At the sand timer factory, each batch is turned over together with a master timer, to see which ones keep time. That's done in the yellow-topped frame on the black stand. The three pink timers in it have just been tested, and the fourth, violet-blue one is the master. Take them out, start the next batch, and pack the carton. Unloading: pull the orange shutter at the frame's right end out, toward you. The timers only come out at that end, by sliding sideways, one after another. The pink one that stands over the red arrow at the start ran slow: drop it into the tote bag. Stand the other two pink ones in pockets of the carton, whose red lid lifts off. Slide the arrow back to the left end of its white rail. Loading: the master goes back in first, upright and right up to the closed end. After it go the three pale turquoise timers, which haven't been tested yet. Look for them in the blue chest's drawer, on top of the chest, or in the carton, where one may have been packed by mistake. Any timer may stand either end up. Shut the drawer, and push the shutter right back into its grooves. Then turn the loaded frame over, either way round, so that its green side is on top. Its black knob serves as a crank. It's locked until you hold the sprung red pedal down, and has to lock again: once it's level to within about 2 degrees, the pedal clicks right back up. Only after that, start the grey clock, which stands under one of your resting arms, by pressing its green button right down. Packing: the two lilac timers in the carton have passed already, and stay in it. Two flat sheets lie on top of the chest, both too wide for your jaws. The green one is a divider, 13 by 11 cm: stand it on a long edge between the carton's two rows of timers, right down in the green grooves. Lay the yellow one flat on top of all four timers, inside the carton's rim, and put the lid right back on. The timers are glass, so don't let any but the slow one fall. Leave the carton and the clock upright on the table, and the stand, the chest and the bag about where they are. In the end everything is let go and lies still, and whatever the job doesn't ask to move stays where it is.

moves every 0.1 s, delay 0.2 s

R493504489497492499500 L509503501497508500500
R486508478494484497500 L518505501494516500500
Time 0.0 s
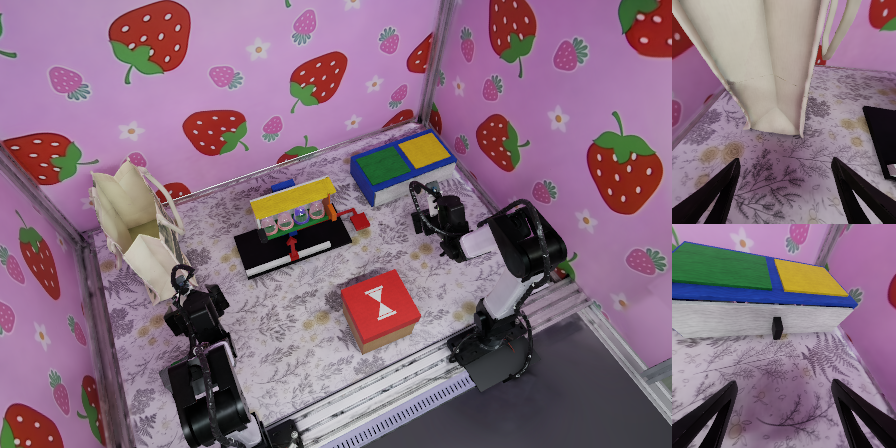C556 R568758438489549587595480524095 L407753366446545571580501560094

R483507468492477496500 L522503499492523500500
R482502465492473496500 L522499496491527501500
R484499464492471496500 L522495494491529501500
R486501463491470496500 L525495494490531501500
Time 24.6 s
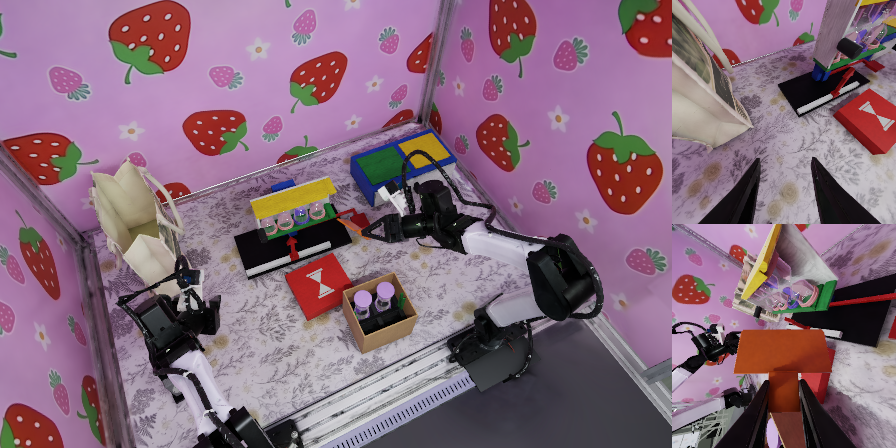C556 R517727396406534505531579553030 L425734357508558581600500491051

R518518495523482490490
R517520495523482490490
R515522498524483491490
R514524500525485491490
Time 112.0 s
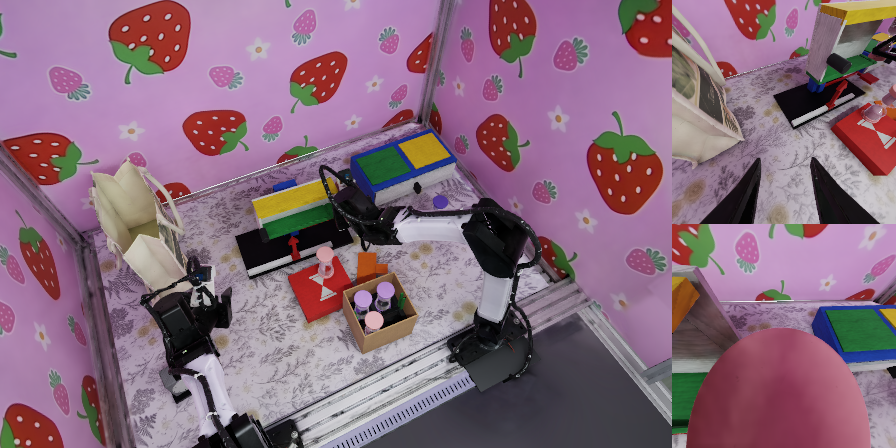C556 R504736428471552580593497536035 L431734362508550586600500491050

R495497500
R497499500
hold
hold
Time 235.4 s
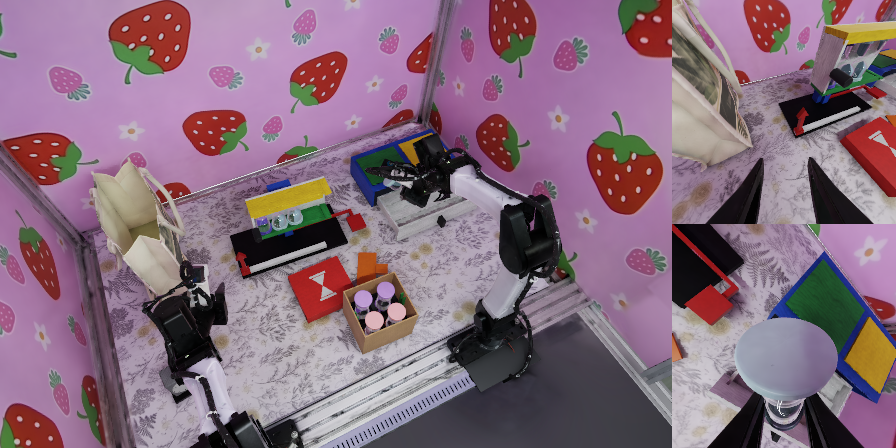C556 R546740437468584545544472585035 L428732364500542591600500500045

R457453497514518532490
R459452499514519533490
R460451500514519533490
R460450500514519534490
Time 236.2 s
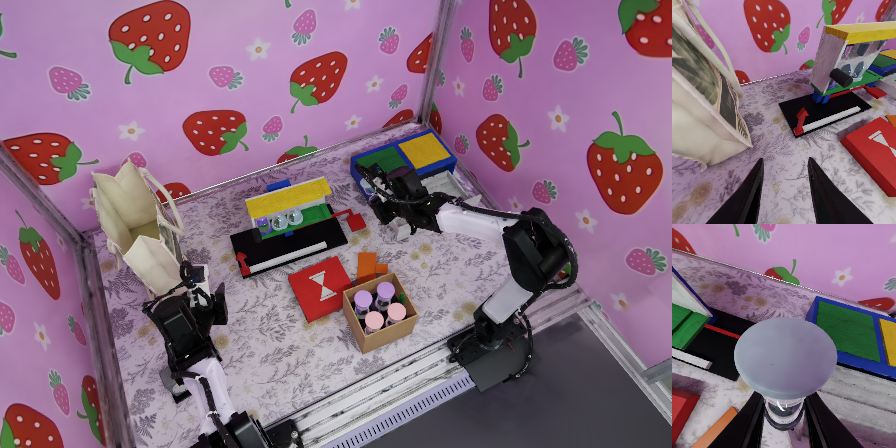C556 R524737429455562565577490563035 L428732364500542591600500500045

R467453500513519536490
R468461500511518534490
R469466498510517532490
R470470498509515529490
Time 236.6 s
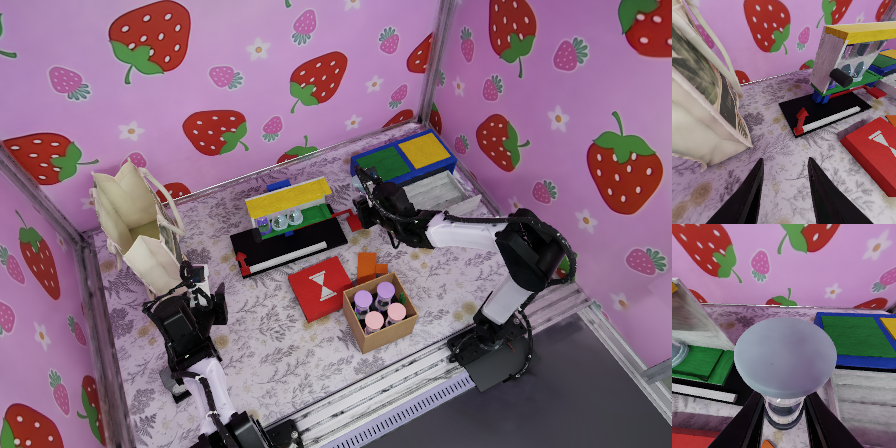C556 R514732426455545577587505549035 L428732364500542591600500500045

R473471499508513527490
R480471501507510523490
R482469503507507519490
R482467504507504516490
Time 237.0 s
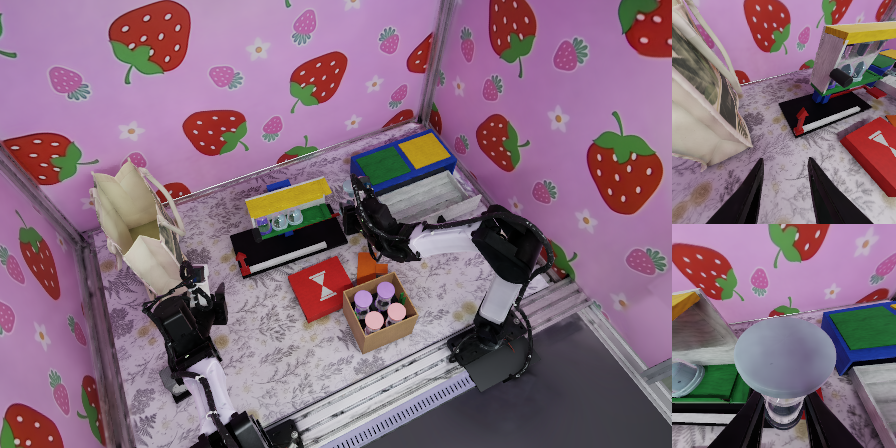C556 R506735424458536583591518538035 L428732364500542591600500500045

R480467503507502514490
R479467502506501512490
R479467502506500512490
R479467502506500512490
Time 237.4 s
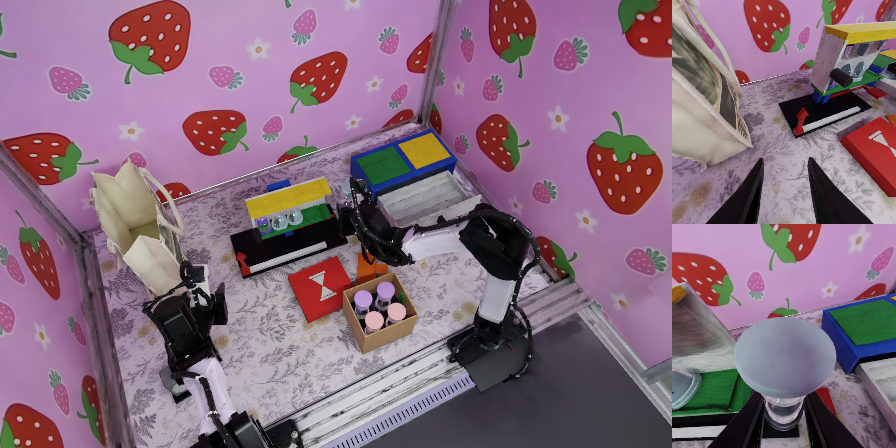C556 R504737425461534586592521534035 L428732364500542591600500500045

R479470501506499511490
R480470500506499510490
R482468500506499510490
R485465500506500511490
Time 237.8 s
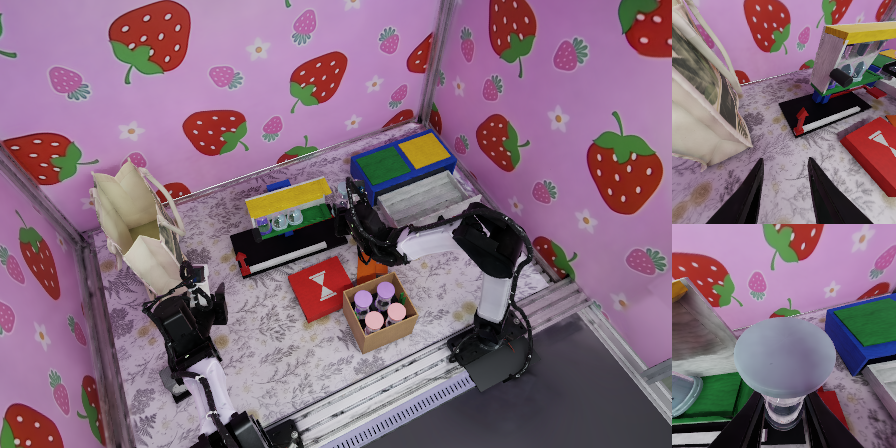C556 R502738426461533586592522533035 L428732364500542591600500500045

R486465501506500511490
R486465500506499511490
R486465500506499511490
R488470500505499510490
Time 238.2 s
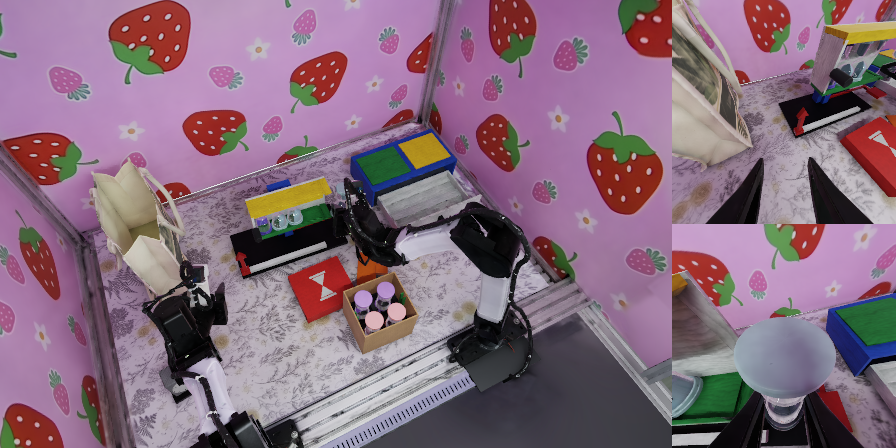C556 R501738426461533586592522533035 L428732364500542591600500500045

R490475499504499508490
R492481498503498506490
R499492499
R503498500
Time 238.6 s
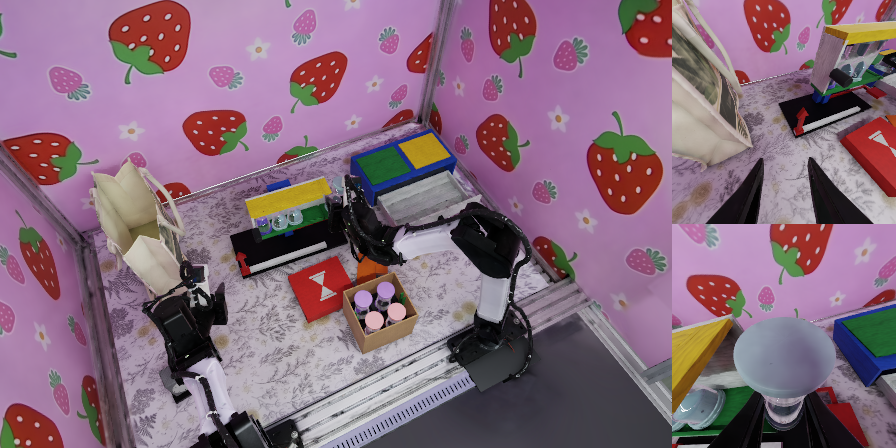C556 R497731426458525587590528535035 L428732364500542591600500500045

R503500500
R503501500
R503503500
R503505500
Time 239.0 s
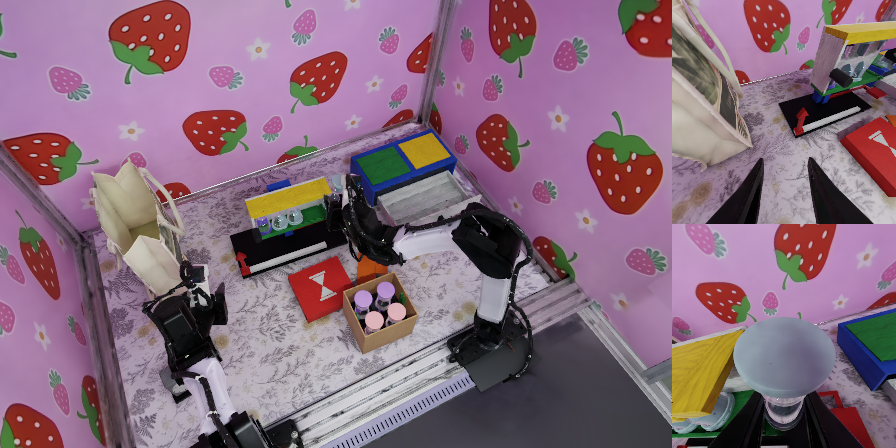C556 R497729426457523587589529536035 L428732364500542591600500500045

R502505499
R502505499
R502505499
R502505499
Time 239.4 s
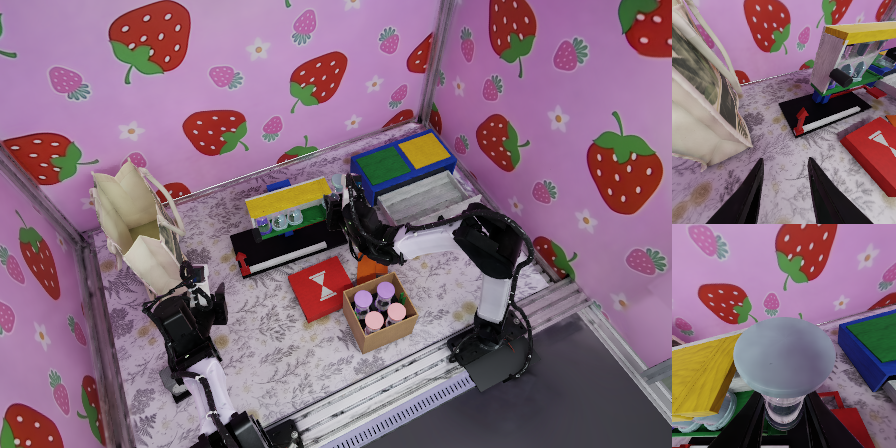C556 R497728426457523587588530536035 L428732364500542591600500500045

R502504499
R501503500
hold
hold
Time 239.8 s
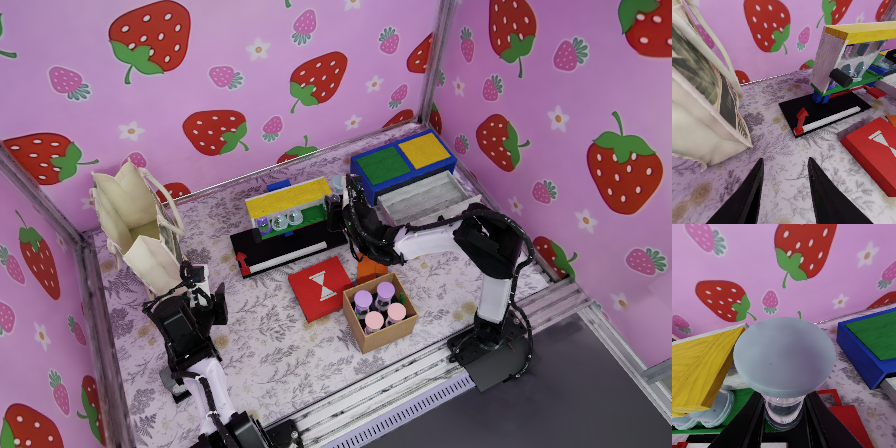C556 R497729425457525587589529536035 L428732364500542591600500500045

hold
R498510501501500499507
R496520503503501497500
R496519503503501497500
R496518503502501497500
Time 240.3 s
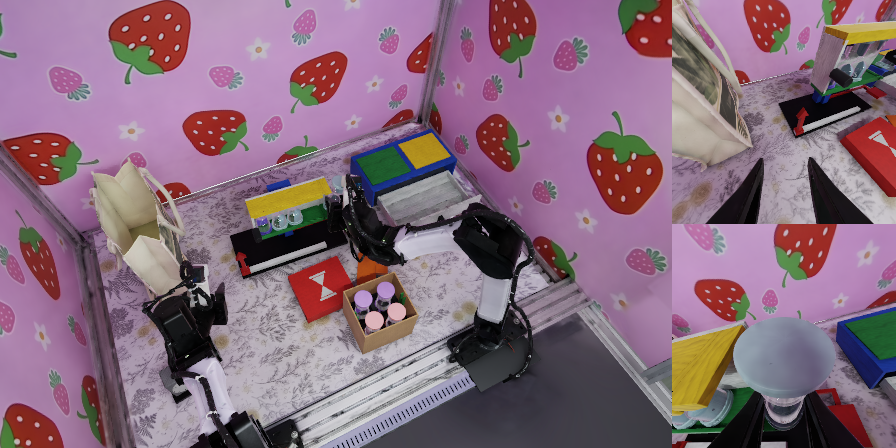C556 R497730425457524587589528536036 L428732364500542591600500500045

R499511503501502498500
R500505503
R498504503504502493500
R497504502506502488500
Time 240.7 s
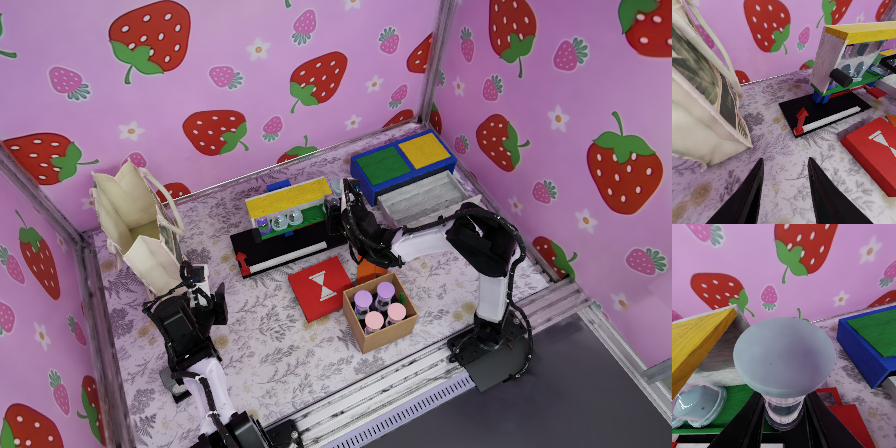C556 R497733426457525587589527536036 L428732364500542591600500500045

R495502500508501483500
R492499499508501481500
R493498500506501486500
R495501501504501490500
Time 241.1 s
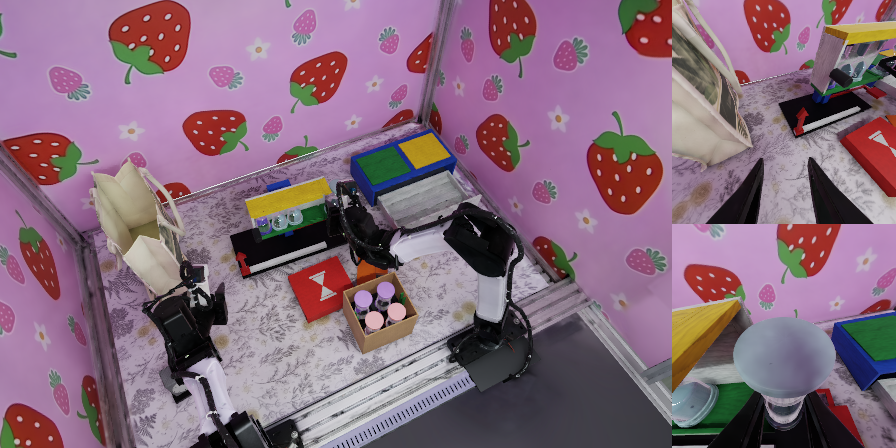C556 R497733426460524588592516537036 L428732364501542591600500500045

R491504498502501493500
R486504495501501495500
R483503493500501496500
R484503494500501497500
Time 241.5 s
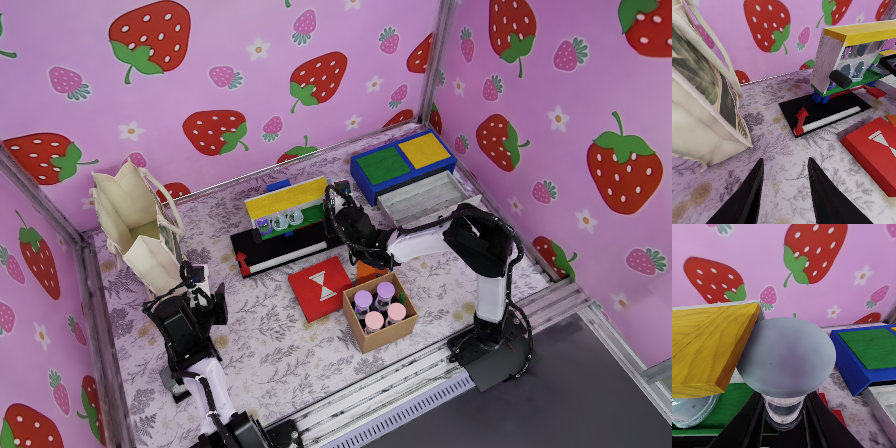C556 R495732425462524590593507537036 L428732364501542591600500500045

R486503497
R488503498
R487502498
R488503497
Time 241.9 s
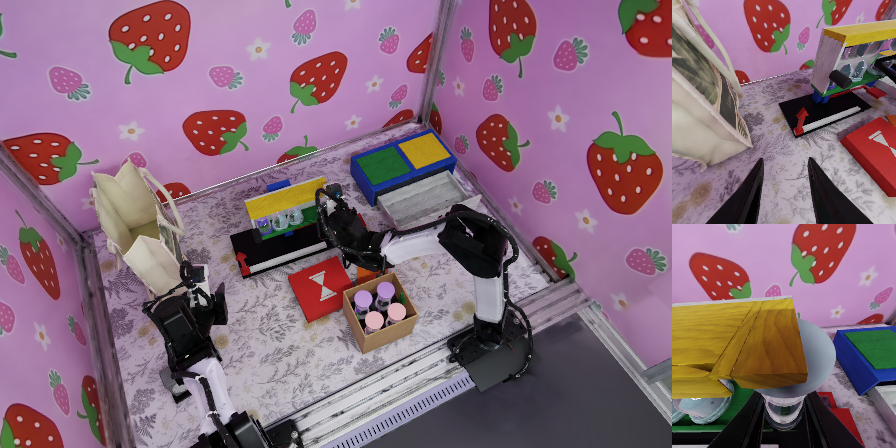C556 R491732423463524590593505537036 L428732364501542591600500500045

R487502497
R488502497
R489502498
R491503498
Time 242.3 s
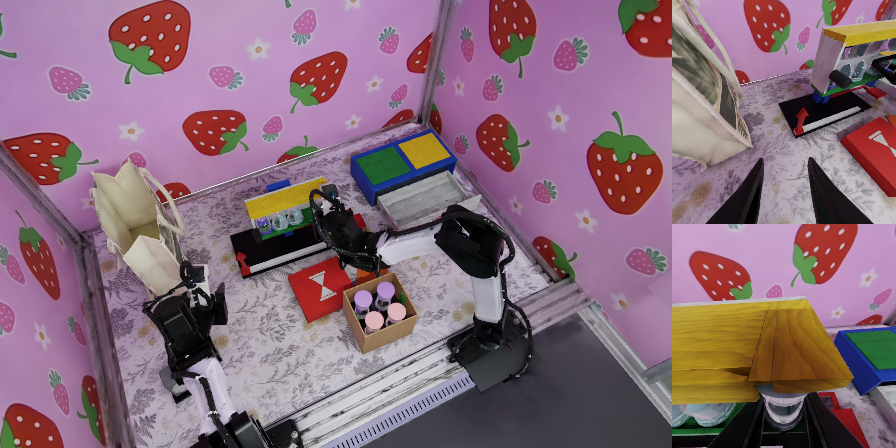C556 R489732423464524590593504536036 L428732364501542591600500500045

R492503498
R492503498
R492502498
R494503498
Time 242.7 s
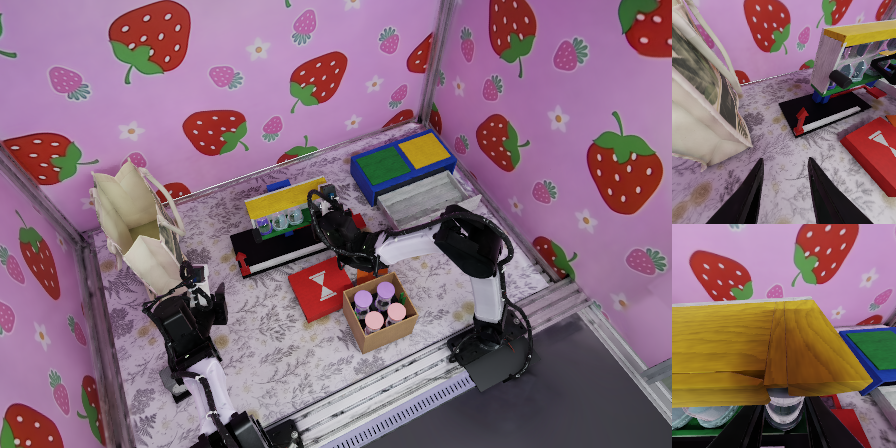C556 R489732423464524590593503536036 L428732364501542591600500500045

R495502498
R496503498
R496502498
R497502499
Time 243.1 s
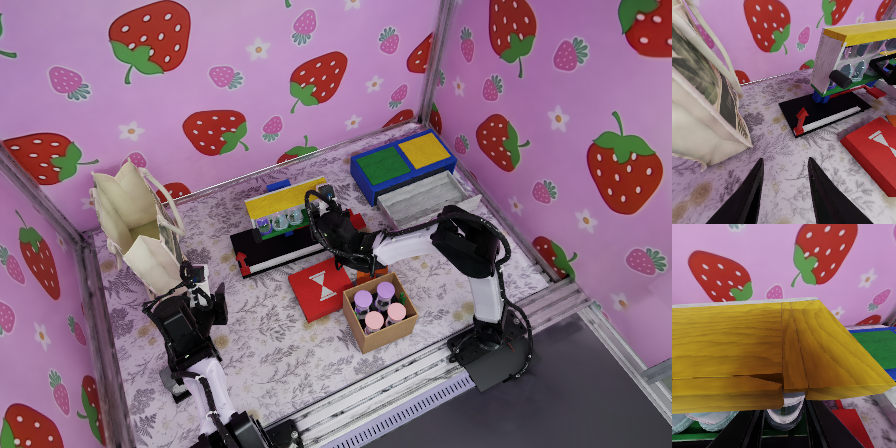C556 R488732423465524591594503535036 L428732364501542591600500500045

R498502499
hold
hold
hold
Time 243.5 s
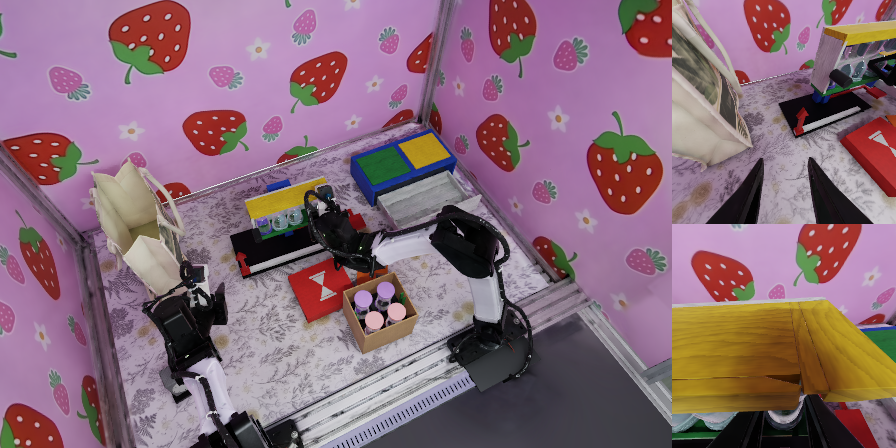C556 R487732422464524590593504536036 L428732364501542591600500500045

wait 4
R501501500500500499514
R501501500500500499506
hold
R502501501
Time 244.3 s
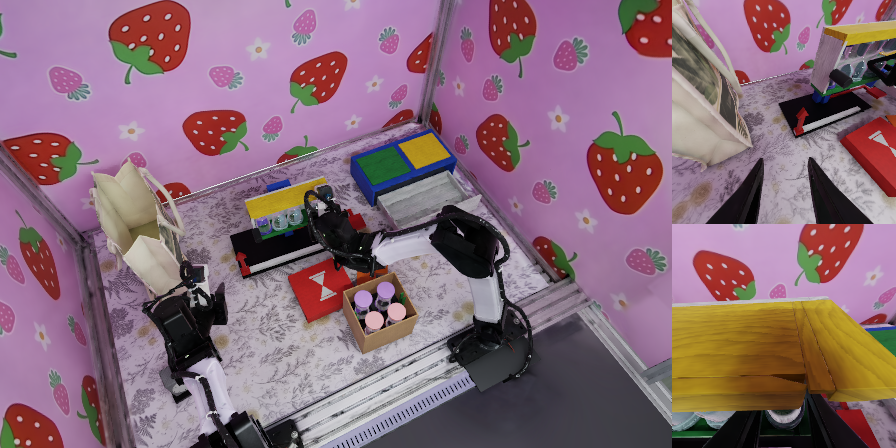C556 R486732422463524590593505537043 L428732364501542591600500500045

R502501501
R502501501
R502501501
R504509499494500493500
R507517497487500488500
R504509498485500489500
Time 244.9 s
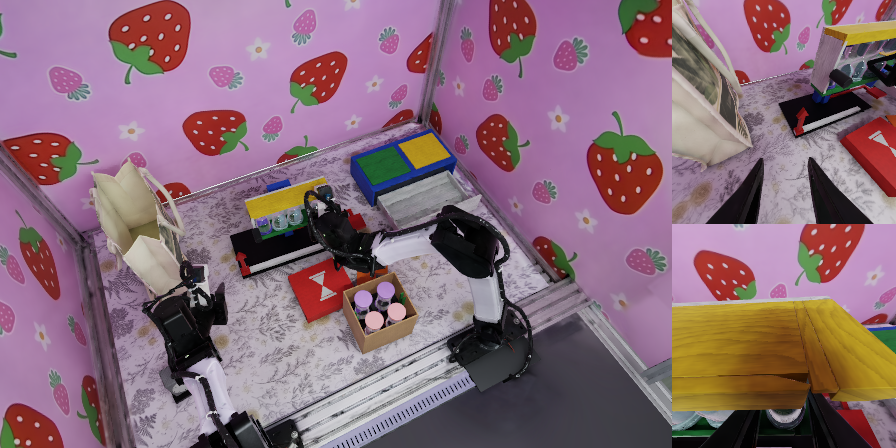C556 R486733422463525590593504537042 L428732364501542591600500500045

R502497500485500492500
R496491499490499497500
R491488498495498500500
R488491497498498502500
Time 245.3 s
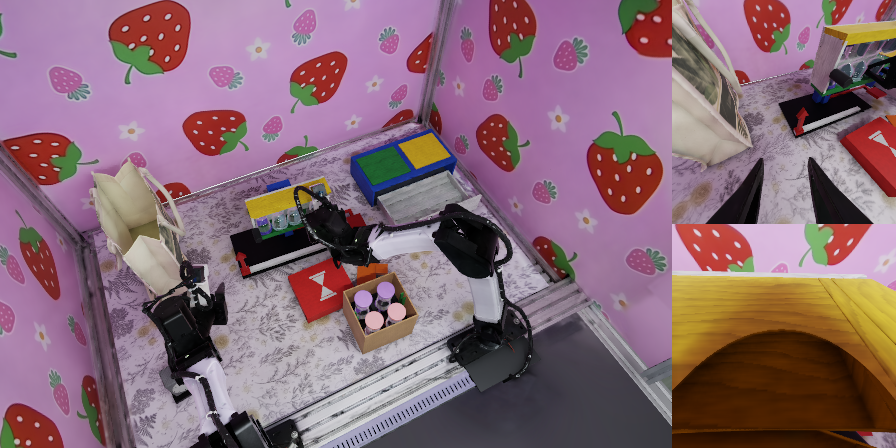C556 R485735421466539586593499538042 L428732364501542591600500500045

R485493496499498502500
R488496498
R492499497
R496500497
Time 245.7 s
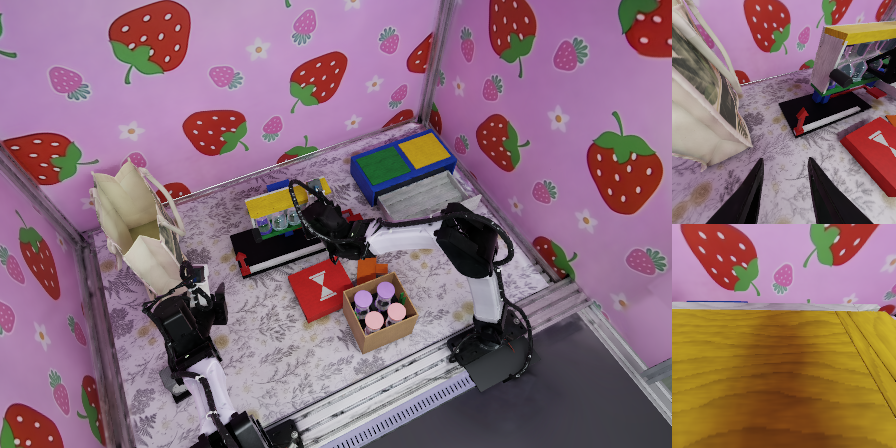C556 R482732421464540584592500539042 L428732364501542591600500500045

R497500498
R497499498
R497499498
R503494485
R510490473499498500500
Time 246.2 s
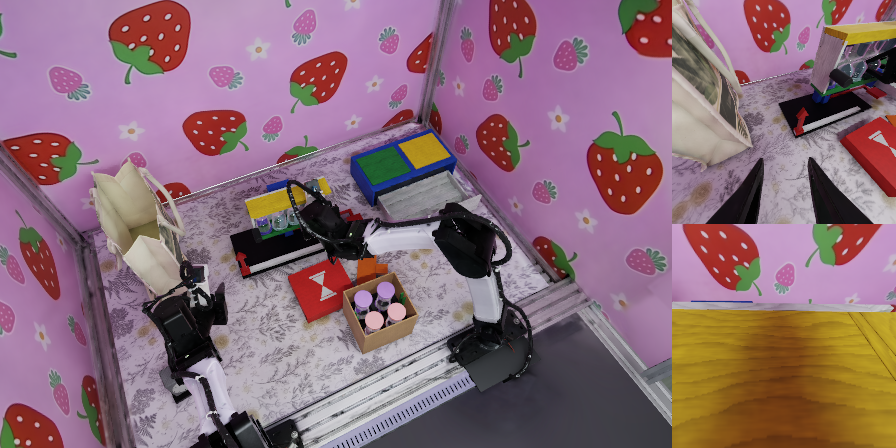C556 R482733421464541584592500539042 L428732364501542591600500500045

R513487469
R522486466499492498507
R531486469499488496507
R537490476500487494500
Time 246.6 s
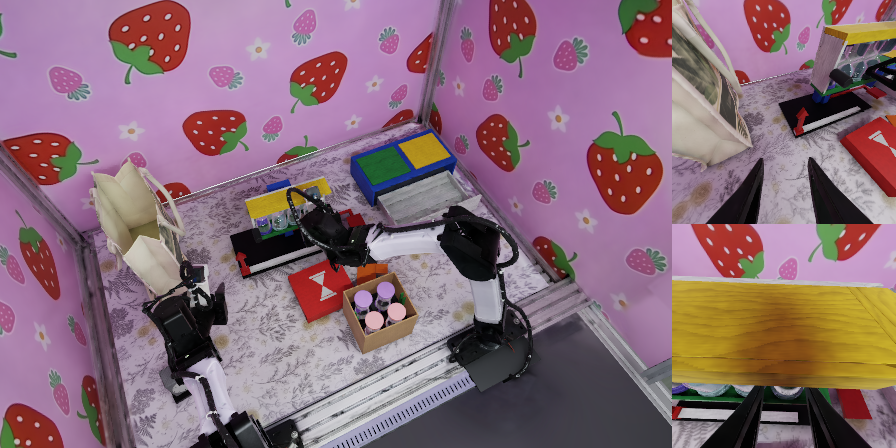C556 R483733414463542583591499542043 L428732364501542591600500500045

R539494481500485493500
R541499487500483492500
R540503489500483492500
R542503494499481492500
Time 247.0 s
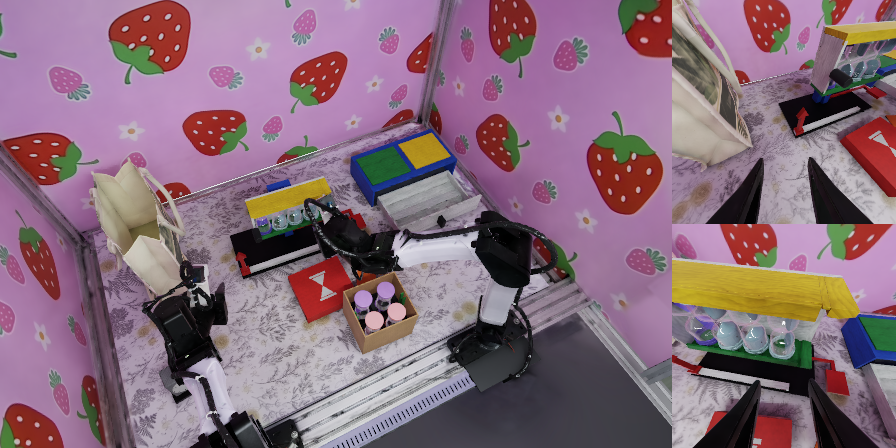C556 R493731405454546576584496554048 L428732364501542591600500500045

R542502495499479492500
R536503495499481493500
R536506495498477492500
R535510493497474492500
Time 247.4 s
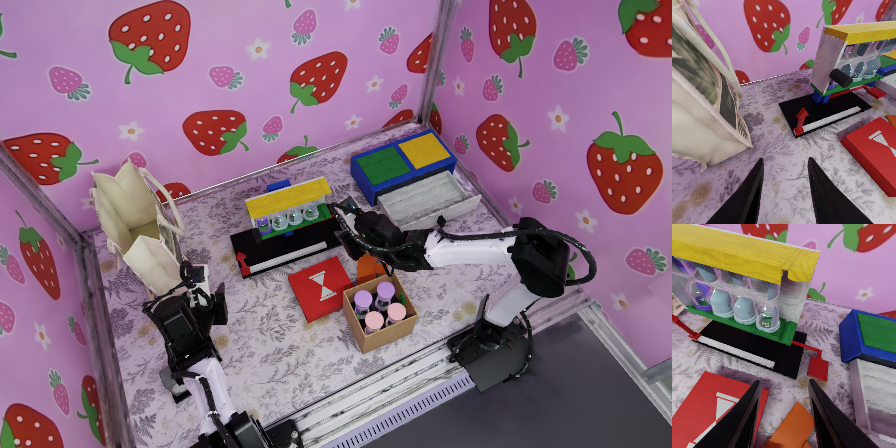C556 R506732403446552566574492566048 L428732364501542591600500500045

R539516493496471491500
R537518489496468492500
R531523483496467493500
R529528478496467494500
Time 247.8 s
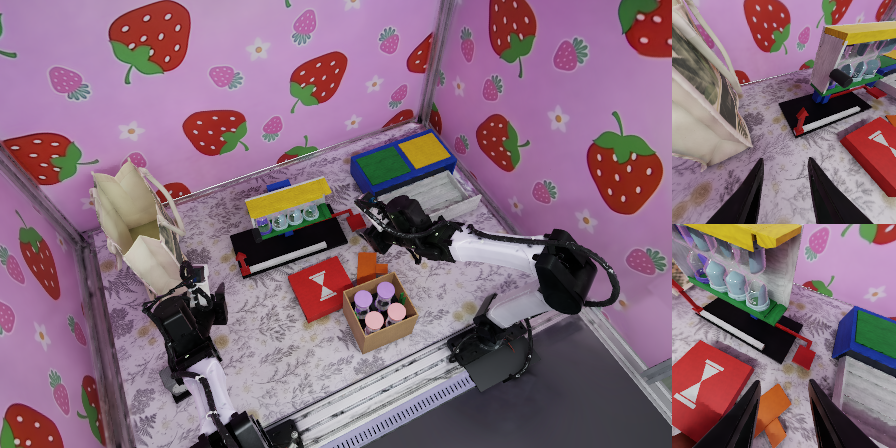C556 R518733406438558554560491579048 L428732364501542591600500500045

R526534473496467495500
R524535472497468497500
R520537471497472497500
R516538472496477498500
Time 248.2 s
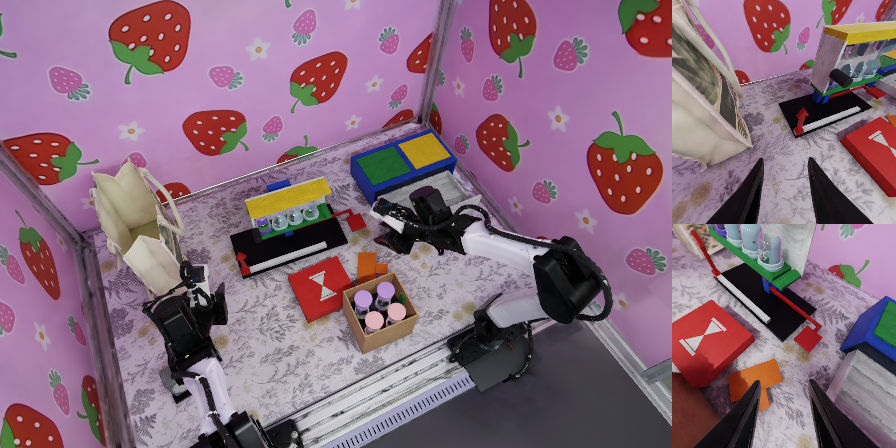C556 R528742404431565533538493592048 L428732364501542591600500500045

R513534474496482498500
R511526480497487499500
R509520483497490500500
R508517485497492500500
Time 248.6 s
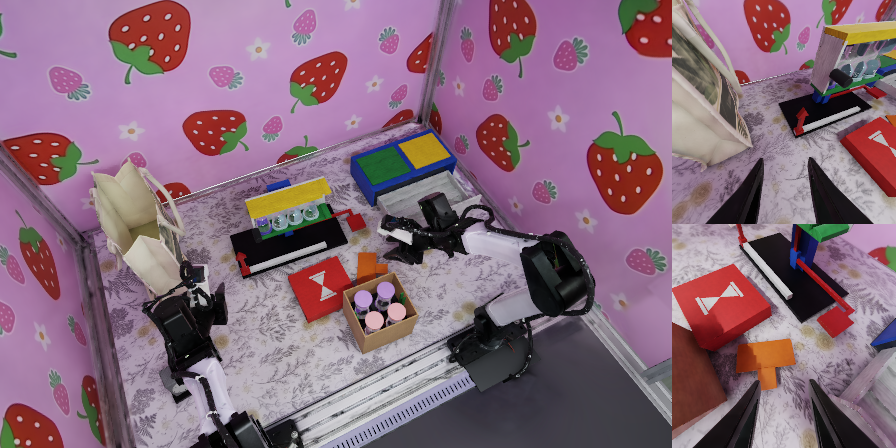C556 R533752398429568517520496598048 L428732364501542591600500500045

R508516486497494500500
R508514487497495500500
R508513488497496500500
R507512489498496500500
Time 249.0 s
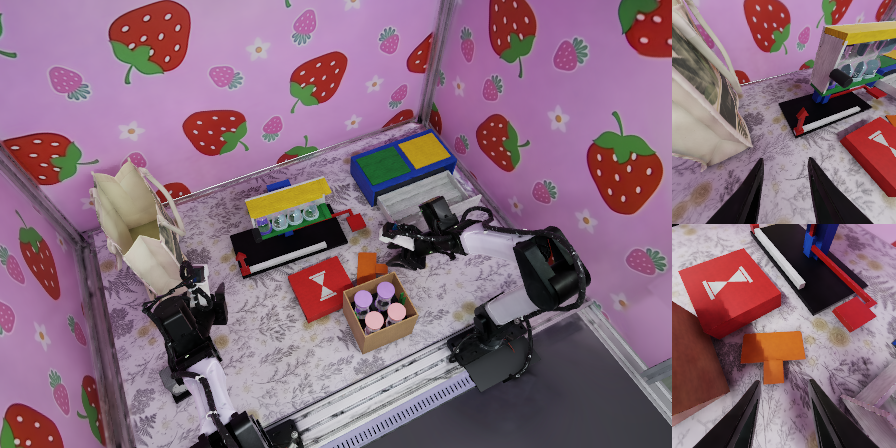C556 R534757396429570511513498599048 L428732364501542591600500500045

R507512489497497500500
R507512489497497500500
R506509491498497500500
R505506492
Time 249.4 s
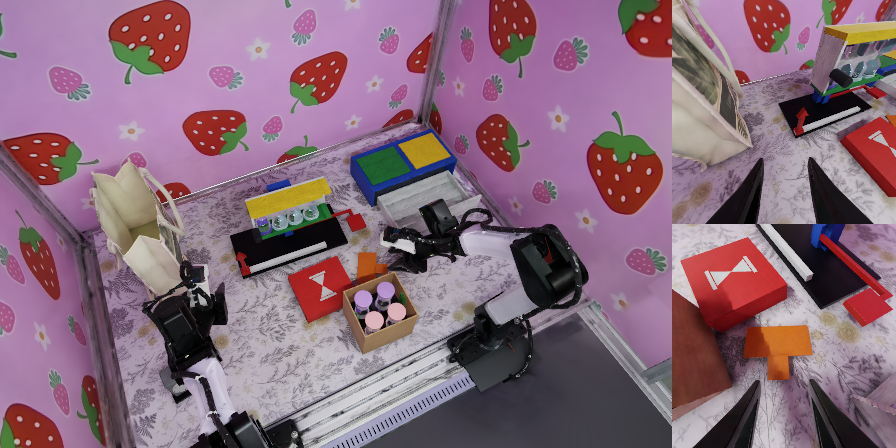C556 R535760394430571508511500599048 L428732364501542591600500500045

R504504493
R504504493
R504504493
R504504493
